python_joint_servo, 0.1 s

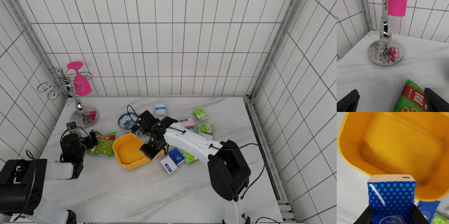R joints 46 110 91 -53 -4 -7, 295 17 123, 16 28 -95, 80 -60 -4, 45. L joints 2 91 25 45 -12 -8, 399 349 101, 90 23 -36, 26 -96 5, 93. Camera -123 -68 878, 65 1 -76, 0 -100 -1
right.servo_j([0.803, 1.913, 1.590, -0.928, -0.075, -0.114])
right.gripper.move(0.045)
left.servo_j([0.029, 1.580, 0.429, 0.777, -0.208, -0.144])
left.gripper.move(0.093)

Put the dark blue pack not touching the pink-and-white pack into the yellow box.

right.servo_j([0.841, 2.044, 1.744, -0.925, 0.008, 0.098])
right.gripper.move(0.040)
